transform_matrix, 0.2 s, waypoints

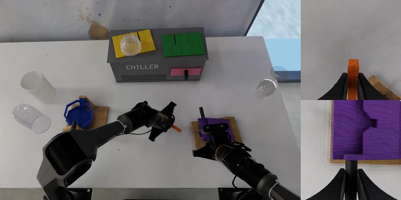R 188 -209 86, 38 6 -92, 12 -99 -1, 14. L 287 -58 63, 18 -37 -91, 76 -53 37, 11. Camera 6 -18 852, 44 4 -90, 1 -100 -4
right matrix: 0.917 0.117 0.380 0.188 0.103 -0.993 0.057 -0.209 0.385 -0.013 -0.923 0.086; gripper: 0.014
left matrix: 0.624 0.760 0.183 0.287 0.760 -0.534 -0.371 -0.058 -0.185 0.370 -0.910 0.063; gripper: 0.011

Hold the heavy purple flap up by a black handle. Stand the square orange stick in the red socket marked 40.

right matrix: 0.921 0.105 0.375 0.188 0.094 -0.994 0.046 -0.232 0.378 -0.007 -0.926 0.113; gripper: 0.000
left matrix: 0.806 0.491 0.330 0.315 0.591 -0.691 -0.416 -0.065 0.024 0.531 -0.847 0.068; gripper: 0.000
